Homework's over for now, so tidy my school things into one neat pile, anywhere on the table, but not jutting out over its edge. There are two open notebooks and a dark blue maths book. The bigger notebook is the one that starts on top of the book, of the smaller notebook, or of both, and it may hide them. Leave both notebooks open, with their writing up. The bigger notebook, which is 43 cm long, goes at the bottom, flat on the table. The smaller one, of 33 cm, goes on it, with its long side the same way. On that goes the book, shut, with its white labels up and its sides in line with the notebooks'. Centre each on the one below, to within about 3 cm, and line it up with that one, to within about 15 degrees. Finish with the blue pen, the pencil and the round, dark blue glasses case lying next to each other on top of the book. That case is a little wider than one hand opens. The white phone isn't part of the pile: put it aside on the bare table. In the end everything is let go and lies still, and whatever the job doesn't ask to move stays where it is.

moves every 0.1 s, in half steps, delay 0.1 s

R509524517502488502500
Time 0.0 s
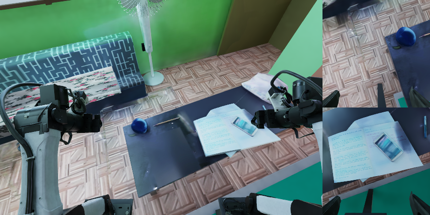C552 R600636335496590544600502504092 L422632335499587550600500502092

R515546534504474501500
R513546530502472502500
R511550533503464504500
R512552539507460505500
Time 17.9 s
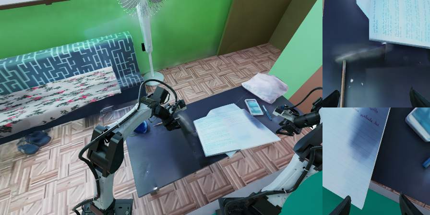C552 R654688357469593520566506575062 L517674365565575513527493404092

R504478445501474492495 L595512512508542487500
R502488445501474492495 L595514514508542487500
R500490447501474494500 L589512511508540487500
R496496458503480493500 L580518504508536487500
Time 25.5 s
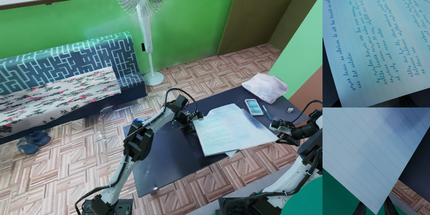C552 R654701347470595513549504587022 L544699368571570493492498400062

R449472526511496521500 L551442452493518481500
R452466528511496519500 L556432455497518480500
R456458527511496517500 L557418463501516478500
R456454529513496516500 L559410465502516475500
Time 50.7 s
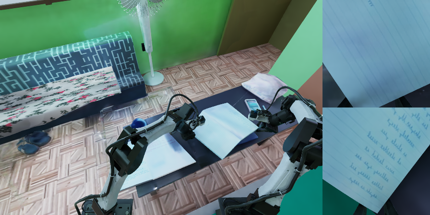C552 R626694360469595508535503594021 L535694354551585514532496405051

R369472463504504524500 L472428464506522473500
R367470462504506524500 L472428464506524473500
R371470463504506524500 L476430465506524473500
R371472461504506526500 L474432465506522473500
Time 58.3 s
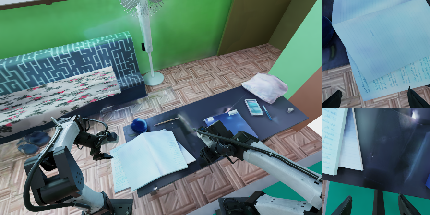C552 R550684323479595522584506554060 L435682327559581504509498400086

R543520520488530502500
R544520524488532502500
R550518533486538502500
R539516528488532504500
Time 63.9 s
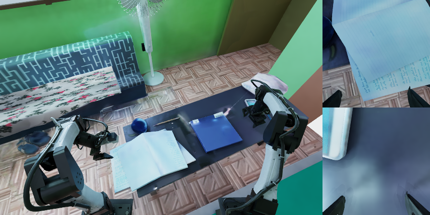C552 R628705376505600504531503405079 L435682327559581504509498400086

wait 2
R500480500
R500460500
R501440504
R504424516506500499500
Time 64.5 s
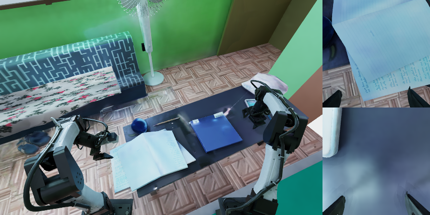C552 R627705375504600502531500405079 L435682327559581504509498400086

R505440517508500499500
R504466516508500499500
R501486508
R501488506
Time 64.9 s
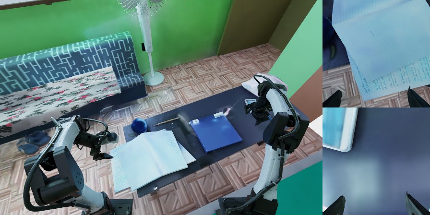C552 R627697376505600503531502405079 L435682327559581504509498400086

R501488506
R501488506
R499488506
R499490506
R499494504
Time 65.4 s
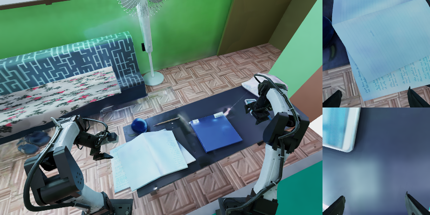C552 R628696377505600504531502405079 L435682327559581504509498400086

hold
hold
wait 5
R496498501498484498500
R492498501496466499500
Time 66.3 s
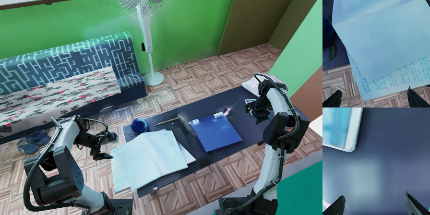C552 R628695377505600504531503405079 L435682327559581504509498400086

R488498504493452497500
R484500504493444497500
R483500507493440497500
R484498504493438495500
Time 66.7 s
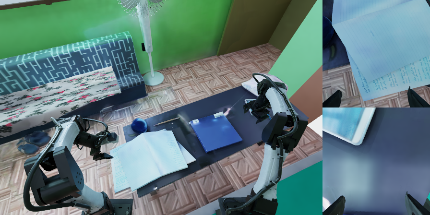C552 R626695377504600503549501413079 L435682327559581504509498400086

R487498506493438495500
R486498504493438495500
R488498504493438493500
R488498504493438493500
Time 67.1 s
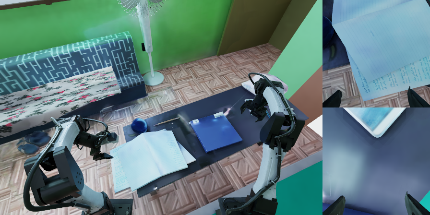C552 R624694378503600502571499430079 L435682327559581504509498400086

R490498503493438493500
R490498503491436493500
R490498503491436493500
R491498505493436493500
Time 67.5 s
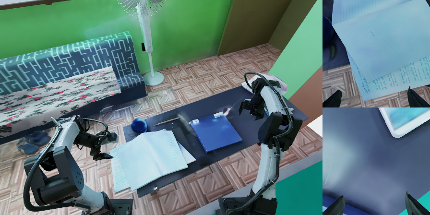C552 R622694379504600499588496453079 L435682327559581504509498400086

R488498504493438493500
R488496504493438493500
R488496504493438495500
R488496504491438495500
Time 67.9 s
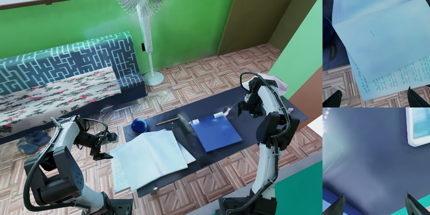C552 R621694380506600498597494476079 L435682327559581504509498400086

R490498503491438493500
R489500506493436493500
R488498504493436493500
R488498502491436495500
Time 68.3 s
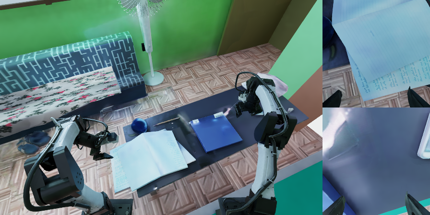C552 R619693381507600497599493508079 L435682327559581504509498400086

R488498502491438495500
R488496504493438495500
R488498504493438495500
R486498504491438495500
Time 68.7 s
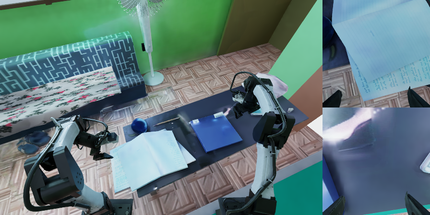C552 R617693382509599496593493536079 L435682327559581504509498400086

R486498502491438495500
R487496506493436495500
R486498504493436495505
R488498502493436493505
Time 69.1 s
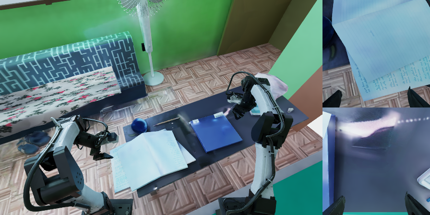C552 R615693383511599496579494561080 L435682327559581504509498400086

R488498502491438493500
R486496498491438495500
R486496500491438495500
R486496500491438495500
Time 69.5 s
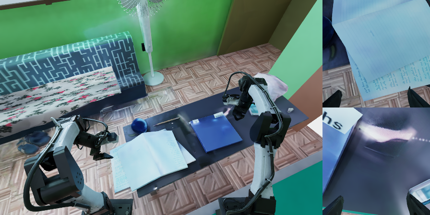C552 R613693385513599496561495579084 L435682327559581504509498400086

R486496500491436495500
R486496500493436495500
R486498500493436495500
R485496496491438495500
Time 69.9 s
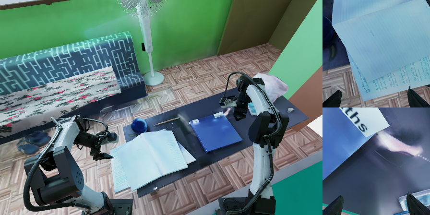C552 R611693386515599497536498593084 L435682327559581504509498400086

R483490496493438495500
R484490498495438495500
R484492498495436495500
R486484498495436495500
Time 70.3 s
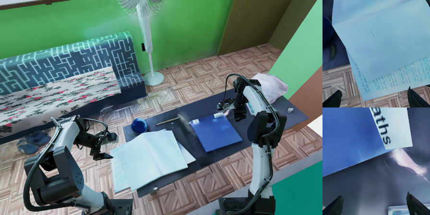C552 R607696387516599496505503600084 L435682327559581504509498400086

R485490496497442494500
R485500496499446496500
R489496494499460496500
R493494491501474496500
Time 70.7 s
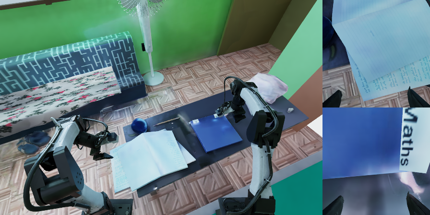C552 R605701387517599498480506598084 L435682327559581504509498400086

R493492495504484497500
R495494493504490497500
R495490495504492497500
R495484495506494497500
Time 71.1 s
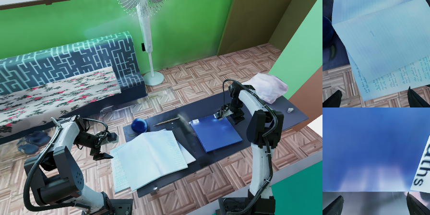C552 R604705387517598498474507596084 L435682327559581504509498400086

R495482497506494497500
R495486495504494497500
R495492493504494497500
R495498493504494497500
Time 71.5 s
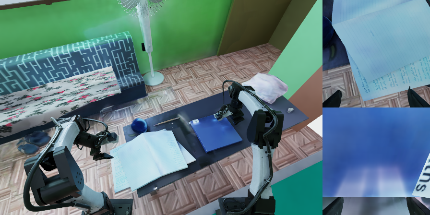C552 R604705387517598499473506596084 L435682327559581504509498400086

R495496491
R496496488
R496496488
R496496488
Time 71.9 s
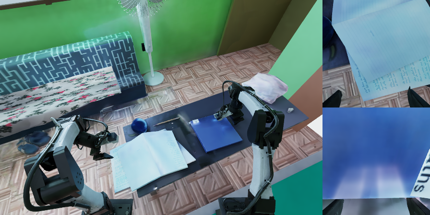C552 R604706388518598501473504596084 L435682327559581504509498400086

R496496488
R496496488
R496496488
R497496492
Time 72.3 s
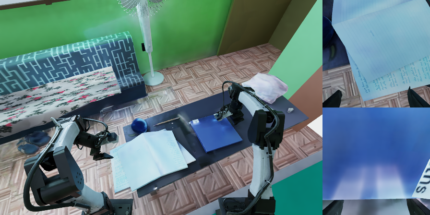C552 R604706387518598501472504596084 L435682327559581504509498400086

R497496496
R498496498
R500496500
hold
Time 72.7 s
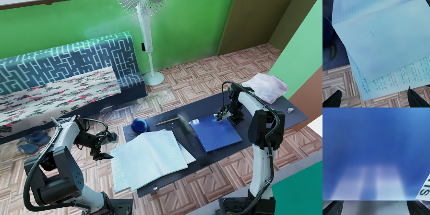C552 R603706386519598501471505595084 L435682327559581504509498400086

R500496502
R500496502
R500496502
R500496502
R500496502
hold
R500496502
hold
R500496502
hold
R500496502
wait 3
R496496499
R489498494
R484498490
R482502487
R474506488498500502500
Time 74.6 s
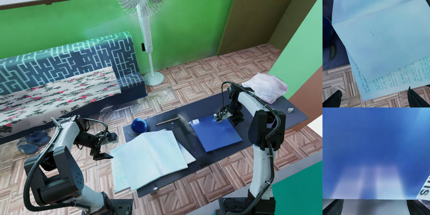C552 R602705385519598501470505595084 L435682327559581504509498400086

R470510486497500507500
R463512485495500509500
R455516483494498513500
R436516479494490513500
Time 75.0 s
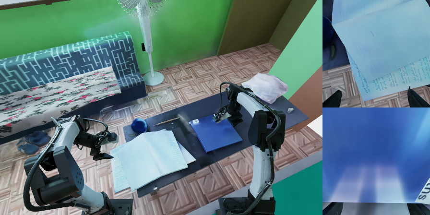C552 R600704384519598501470505595084 L435682327559581504509498400086

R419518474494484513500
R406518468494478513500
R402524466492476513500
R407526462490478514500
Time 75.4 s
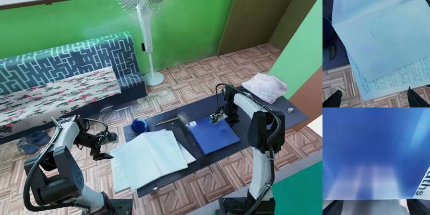C552 R593703382518598504464503593084 L435682327559581504509498400086

R412530457490480514500
R422534455488486514500
R430536454486490512500
R446540464486494512500
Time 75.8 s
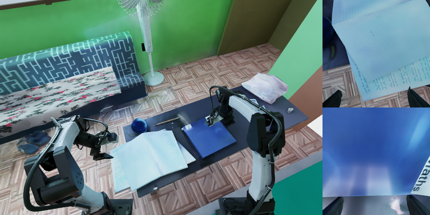C552 R585701380518598507458501591084 L435682327559581504509498400086

R459540470486496512500
R477540479487498508500
R492536485488500504500
R501532492490500502500
R512530498492502499500
R516516502492502499500
R519504507492500499500
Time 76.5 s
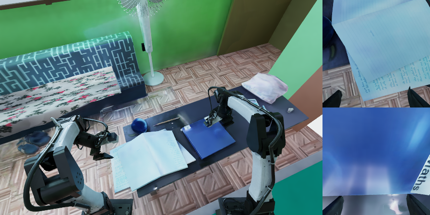C552 R583701379518598507457502590084 L435682327559581504509498400086

R520480513494500499500
R521462517
R519450515
R517444516
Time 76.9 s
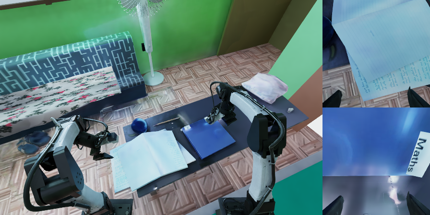C552 R585692379519598505456503590084 L435682327559581504509498400086

R515474516
R512506514
R511530506492502499500
R511532504492502499500
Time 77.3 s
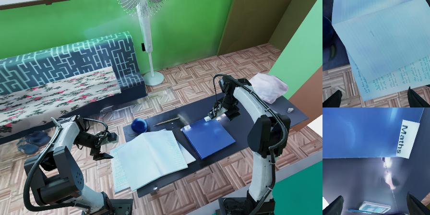C552 R585683380519598508456501590084 L435682327559581504509498400086

R511532506492502499500
R511530506492502501500
R509526503494502501500
R504514501
